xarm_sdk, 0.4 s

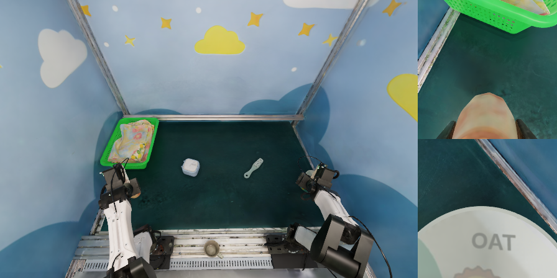R 254 -461 80, 54 -37 -76, -57 -82 0, 80. L 211 410 140, 52 25 -82, 43 -90 -1, 51. Camera -117 63 877, 64 -2 -77, -1 -100 1
right.set_servo_cartesian([254.3, -461.3, 80.5, 180.0, -40.8, -34.8])
right.set_gripper_position(718)
left.set_servo_cartesian([211.0, 410.0, 140.0, -179.5, -35.4, 25.0])
left.set_gripper_position(461)

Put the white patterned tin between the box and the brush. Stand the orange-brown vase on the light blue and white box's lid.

right.set_servo_cartesian([256.2, -461.3, 83.6, 180.4, -41.6, -35.1])
right.set_gripper_position(354)
left.set_servo_cartesian([214.0, 411.8, 145.2, -179.5, -36.7, 24.9])
left.set_gripper_position(93)
